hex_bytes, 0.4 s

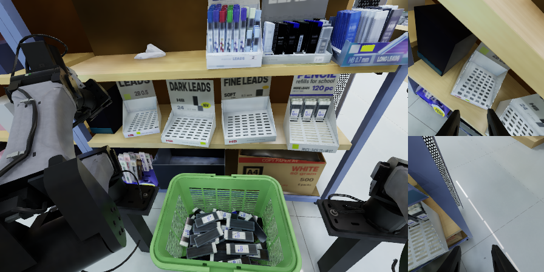R 447 187 340, 47 61 63, 79 2 -61, 39. L -325 223 487, -11 50 86, 80 -47 38, 34. Camera 405, -5 61 79, 100 8 0

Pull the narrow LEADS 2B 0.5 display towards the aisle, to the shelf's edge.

6EC6BF7D497C8A15099747466C5A067BD8576C5A0F
